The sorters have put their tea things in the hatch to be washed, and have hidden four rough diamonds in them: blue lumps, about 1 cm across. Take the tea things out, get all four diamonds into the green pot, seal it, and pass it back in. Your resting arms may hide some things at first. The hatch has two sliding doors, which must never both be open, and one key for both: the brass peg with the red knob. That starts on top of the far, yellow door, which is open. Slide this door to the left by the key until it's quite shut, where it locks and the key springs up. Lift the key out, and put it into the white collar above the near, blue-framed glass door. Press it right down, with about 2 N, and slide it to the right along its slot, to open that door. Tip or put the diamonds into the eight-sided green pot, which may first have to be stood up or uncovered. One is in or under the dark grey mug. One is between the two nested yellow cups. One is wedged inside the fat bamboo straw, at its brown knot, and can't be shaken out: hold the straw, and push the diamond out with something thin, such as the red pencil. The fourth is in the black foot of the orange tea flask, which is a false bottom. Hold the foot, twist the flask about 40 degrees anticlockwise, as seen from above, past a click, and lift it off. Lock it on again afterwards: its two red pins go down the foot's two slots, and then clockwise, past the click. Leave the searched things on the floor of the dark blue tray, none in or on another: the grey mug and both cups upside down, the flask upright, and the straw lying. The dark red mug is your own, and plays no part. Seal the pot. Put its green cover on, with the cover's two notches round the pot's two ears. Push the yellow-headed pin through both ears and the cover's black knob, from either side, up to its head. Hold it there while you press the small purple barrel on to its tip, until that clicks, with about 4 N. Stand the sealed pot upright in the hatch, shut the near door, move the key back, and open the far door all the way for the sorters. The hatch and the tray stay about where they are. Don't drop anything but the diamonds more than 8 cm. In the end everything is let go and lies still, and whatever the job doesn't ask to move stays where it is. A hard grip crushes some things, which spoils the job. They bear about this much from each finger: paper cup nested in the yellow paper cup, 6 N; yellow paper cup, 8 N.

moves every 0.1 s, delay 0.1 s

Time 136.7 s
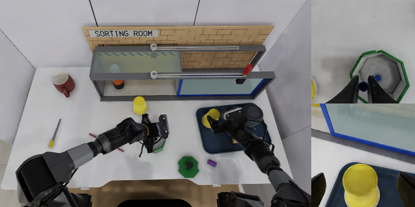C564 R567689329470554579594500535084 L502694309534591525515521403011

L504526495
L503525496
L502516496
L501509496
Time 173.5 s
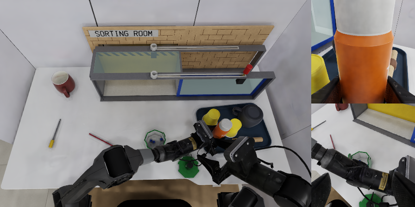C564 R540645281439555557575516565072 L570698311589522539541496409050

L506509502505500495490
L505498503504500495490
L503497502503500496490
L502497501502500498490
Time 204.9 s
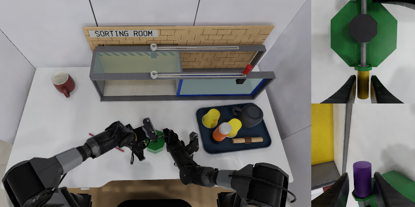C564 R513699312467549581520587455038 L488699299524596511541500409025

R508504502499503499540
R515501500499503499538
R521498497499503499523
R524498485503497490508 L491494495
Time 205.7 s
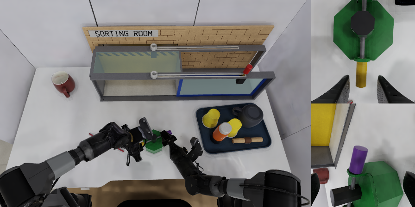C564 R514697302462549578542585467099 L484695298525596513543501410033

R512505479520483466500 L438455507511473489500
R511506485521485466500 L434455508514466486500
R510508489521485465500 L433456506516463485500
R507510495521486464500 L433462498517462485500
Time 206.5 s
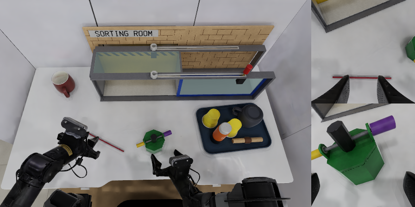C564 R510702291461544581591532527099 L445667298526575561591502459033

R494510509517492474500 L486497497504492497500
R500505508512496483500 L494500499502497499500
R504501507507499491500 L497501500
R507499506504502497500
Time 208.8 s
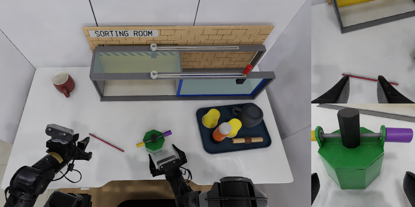C564 R508706295467540585593499537099 L440665297522570568595500470033

R479507523
R479510525
R480510523
R484508518
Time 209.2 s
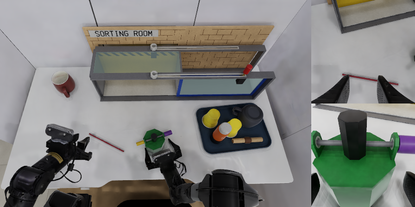C564 R504708301468539586593498536099 L440665297522570568595500470033

R487505513499499503500
R489502507499499503500
R490500503499499503500
R491499501499499503500
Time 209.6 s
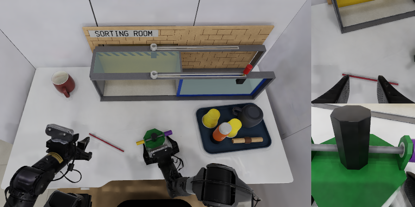C564 R502711307468540586593497536099 L440665297522570568595500470033

R492499500499499503500
R492499500499499503500
R492498500
R494498500
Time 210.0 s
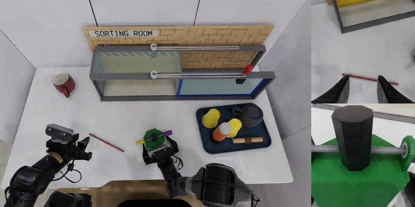C564 R501711307467539586593499536099 L440665297522570568595500470033

R496499500
hold
hold
hold
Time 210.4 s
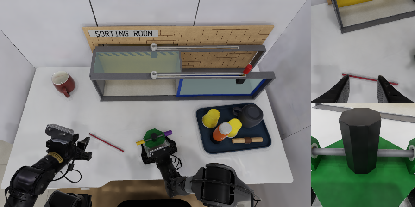C564 R500711307466539585593500537099 L440665297522570568595500470033

hold
hold
R500499503500503500477
R500498505500506500477
R501499505500505500487
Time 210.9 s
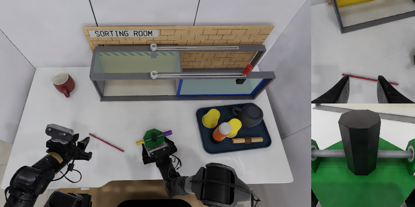C564 R500710307467539586593501536088 L440665297522570568595500470033

R502499503500504499491
R502499501501502499491
R502499501501501499491
R502494500
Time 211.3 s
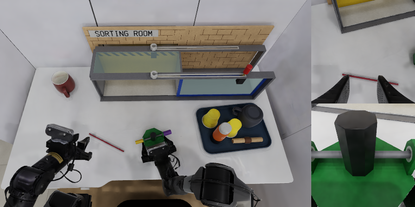C564 R499710308469540586594501533086 L440665297522570568595500470033

R502488500
R499479509
R496471517501502501490
R491473539502502502490
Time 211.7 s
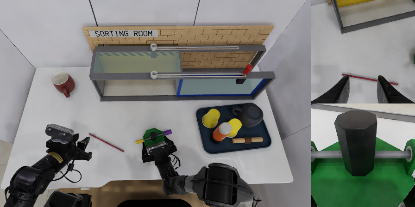C564 R500709308470543586594500533086 L440665297522570568595500470033

R488477556503503503490
R492483567503502502490
R495486569504501501490
R497488567505500499490
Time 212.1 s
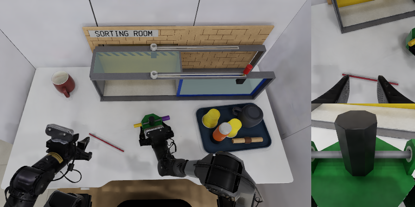C564 R498706326473543586596503528086 L440665297522570568595500470033

R498487565505500499490
R494487559505499499490
R490486555505499500490
R486487550505498500490
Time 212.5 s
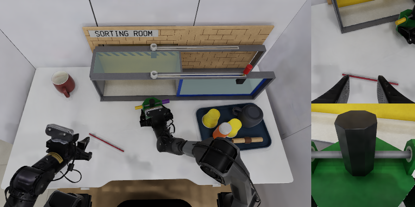C564 R498707346475543587596502527086 L440665297522570568595500470033

R484487547505498500490
R485488542505498500490
R486488539505499500490
R488487536505499500490
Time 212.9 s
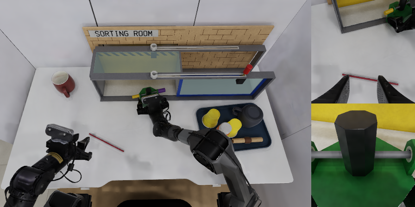C564 R494708360474543586596502528086 L440665297522570568595500470033

R488488535505500500490
R490489533504500500490
R491489531503501501490
R492489528
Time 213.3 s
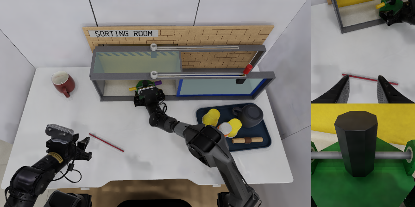C564 R490708370473541587596501529086 L440665297522570568595500470033

R493490527
R494492523
R495494520
R497495515
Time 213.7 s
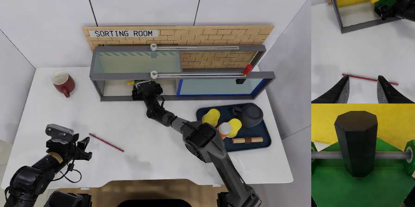C564 R488708378473541587596501529086 L440665297522570568595500470033

R498497511
R499497506
R500497504
R500497502
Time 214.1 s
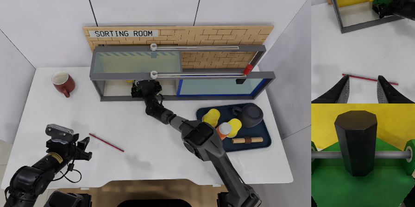C564 R487708381473540588596501529086 L440665297522570568595500470033

R501497502
R501496502
R501497502
R501497502
R500497502
R501497502
R501497501
R500497501
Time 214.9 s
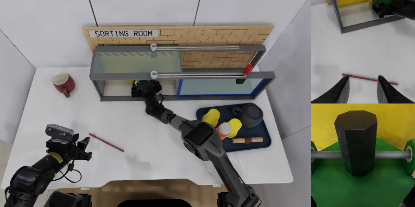C564 R487708381473540588596501529086 L440665297522570568595500470033

R500498501
R500498500
R500498500
R500498500
R500498500
R500498500
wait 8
R500500500500500500515
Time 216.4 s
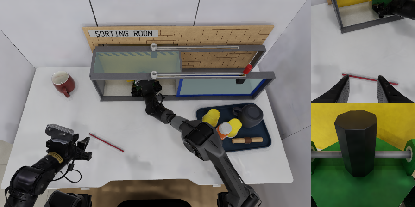C564 R487708382473540588596501529086 L440665297522570568595500470033

R500502500500500499515
R500502500500500499511
R499506499
R502508488
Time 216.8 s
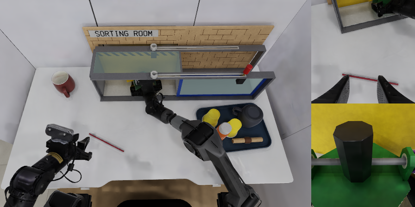C564 R487707382474538589596501528099 L440665297522570568595500470033

R505508479
R508510465
R509513456498498499500
R512514446497498499500
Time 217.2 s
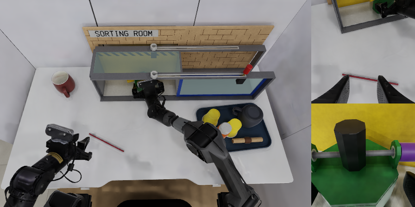C564 R491705377475538589596500526099 L440665297522570568595500470033

R513515439497498499500
R525507443498499499500
R537499450499500499500
R554488467500502499500
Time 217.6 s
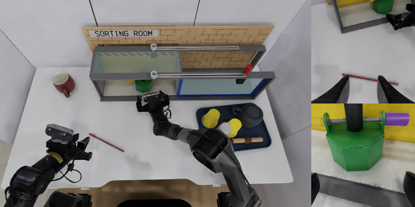C564 R497705360475538589596500527099 L440665297522570568595500470033

R565481481500504499500
R572478489500506499500
R574478490500506500500
R572476488500506501500
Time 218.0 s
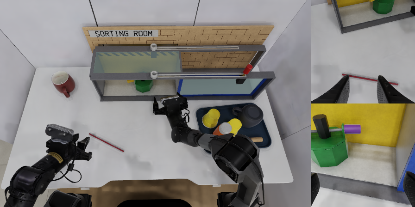C564 R518694354480534592598501521099 L440665297522570568595500470033

R570475487500505502500
R568472487500505503500
R566473486500504503500
R564473485500505502500
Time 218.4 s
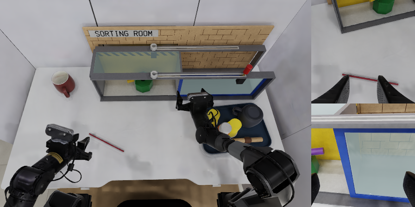C564 R542679352487527595599504512099 L440665297522570568595500470033

R563473483500506501500
R563475483500507500500
R565478484499509498500
R566483493498510496500
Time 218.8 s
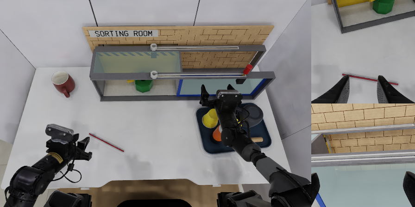C564 R565664348496519598600507503099 L440665297522570568595500470033

R568486502497512495500
R558490509496511495500
R549492512496509496500
R528501508495505498500
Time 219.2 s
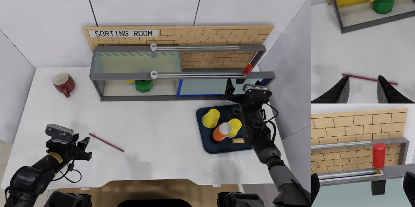C564 R587654348510516598599502489099 L440665297522570568595500470033

R513511505494502499500
R503517503494501500500
R500518503494500500500
R499518503494500500500
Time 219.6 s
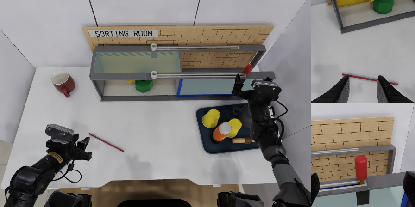C564 R592651349514515598599500486099 L440665297522570568595500470033

R499517502494500501500
R499514502495500501500
R500510501497500501500
R500505500
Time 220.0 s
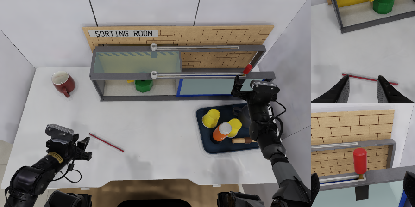C564 R592655349514520597599500486099 L440665297522570568595500470033

R499502500
hold
hold
R500501509500500500460
R501501518500500500460
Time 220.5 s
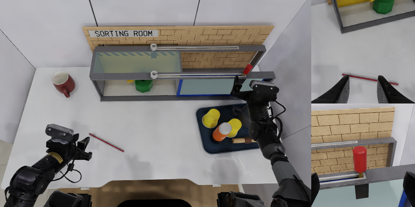C564 R592656350514520597599500486093 L440665297522570568595500470033

R503499530500499500460
R504496536502499499466
R504497536502500500479
R503498532502500499492
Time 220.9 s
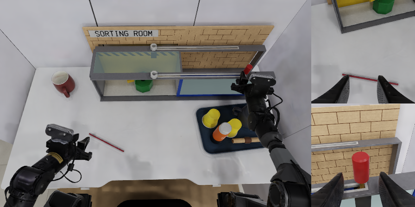C564 R593658359513522597599501486037 L440665297522570568595500470033

R502496520
R501494510
R488492504503497499500
R475492503503494500500
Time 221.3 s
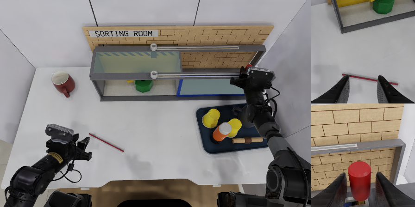C564 R594659365513523596599500486033 L440665297522570568595500470033

R457492502503490500500
R445492501503487500500
R434492500503484499500
R430492498503483499500
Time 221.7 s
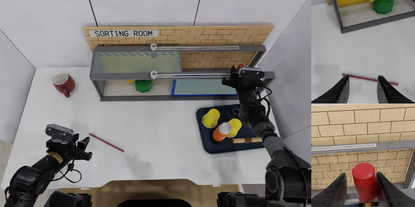C564 R582659366504523597600502495033 L440665297522570568595500470033

R429492496503482499500
R430492496503483499500
R431492496503483499500
R431492497503483499500
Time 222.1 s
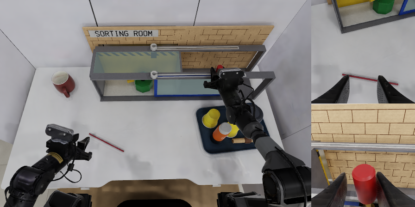C564 R561659365487523597599501513033 L440665297522570568595500470033

R431491497503484500500
R431491497503484500500
R431491497502484500500
R431491497502485500500
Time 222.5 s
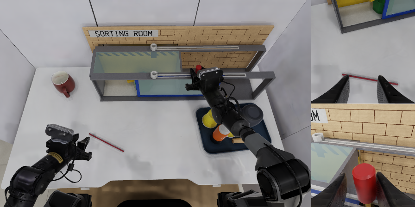C564 R540659365471522593596501529033 L440665297522570568595500470033

R432491496502485500500
R431491495503486500500
R432491495503486501500
R432491495503486500500
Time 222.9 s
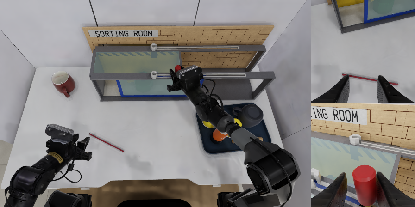C564 R519659364457522588590501543033 L440665297522570568595500470033

R435491492502487501500
R439492490502488500500
R451492489502490501500
R462492488502492500500
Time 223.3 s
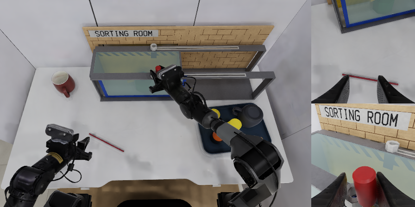C564 R501659364447522582584501554033 L440665297522570568595500470033

R473492488502494501500
R482493490502496500500
R483493490502496501500
R483493490502496501500
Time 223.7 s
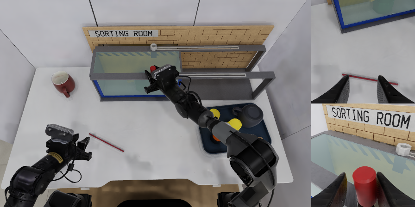C564 R497659364445522581583501556033 L440665297522570568595500470033

R483493490502496500500
R483493490502496500500
R488492492502497500500
R493492494
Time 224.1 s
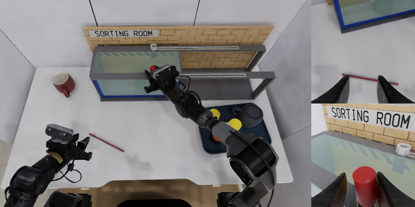C564 R497659364446522581583501556033 L440665297522570568595500470033

R499492497502499501500
R506491501502501501500
R509486502
R512482503502502501500
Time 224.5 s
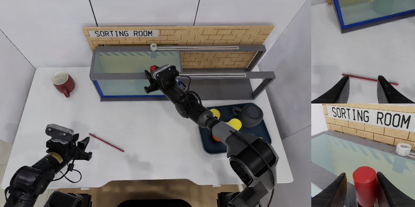C564 R497659364445522581583501556033 L440665297522570568595500470033

R512478503
R511476503502502501500
R510480504
R509486504
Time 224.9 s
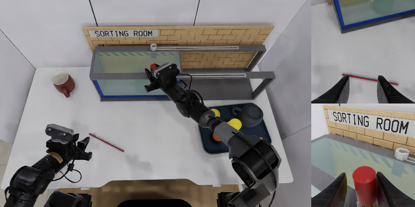C564 R498655363445521581583501556033 L440665297522570568595500470033

R509490504
R509491503
R509491503
R509491504
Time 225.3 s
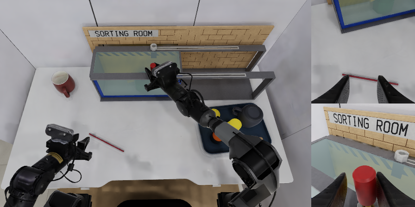C564 R498654363445521581583501556033 L440665297522570568595500470033

R508493503
R506495502
R503497501
hold
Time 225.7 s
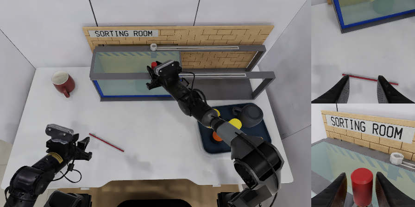C564 R500652364446520582584500555033 L440665297522570568595500470033

hold
hold
R501500500500500500480
R501500499500500500480
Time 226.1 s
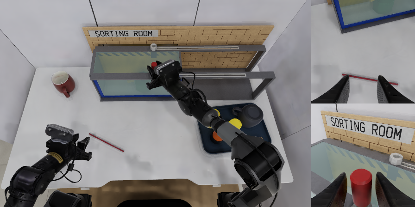C564 R500652364446520582584500555033 L440665297522570568595500470033

R501500499500500500489
R501500499500500500492
R501493499500500500492
R501487499500500500492
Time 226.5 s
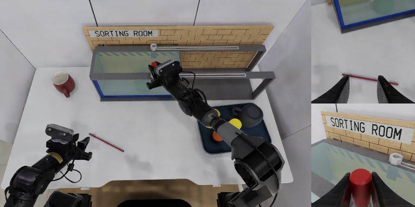C564 R500652364446520582584501555021 L440665297522570568595500470033

R501478499
R501469499
R500467502
R500470505
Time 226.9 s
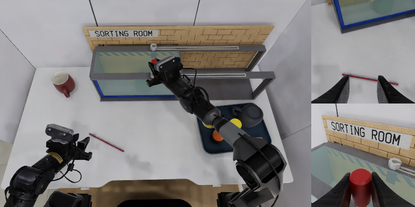C564 R500648364446521582584501555021 L440665297522570568595500470033

R497479523500502500490
R494485539500503500490
R494494550499504500490
R495502552498504499490
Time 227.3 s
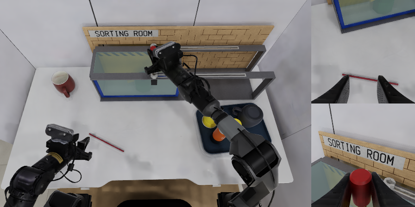C564 R499637372448518584585500553021 L440665297522570568595500470033

R497506549498504499490
R499506547499504499490
R502508544499504499490
R505510542499504499490
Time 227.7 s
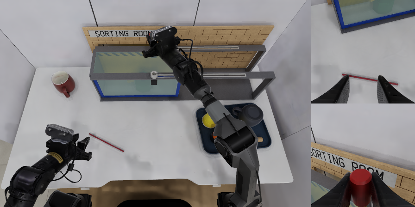C564 R498637389452519586588501548021 L440665297522570568595500470033

R505517532499503499490
R505523524499503499490
R502523512
R500518505
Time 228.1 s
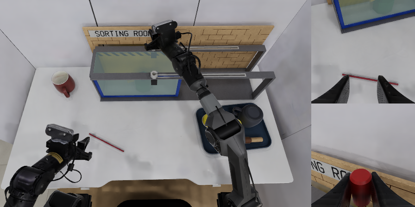C564 R501642399456521587589500545021 L440665297522570568595500470033

R498510502
R498505501
hold
hold
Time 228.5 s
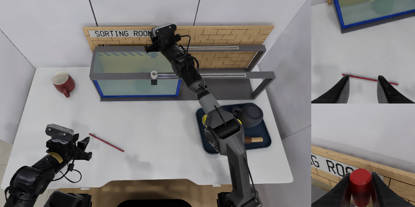C564 R501646400457522588590500544021 L440665297522570568595500470033

hold
hold
hold
hold
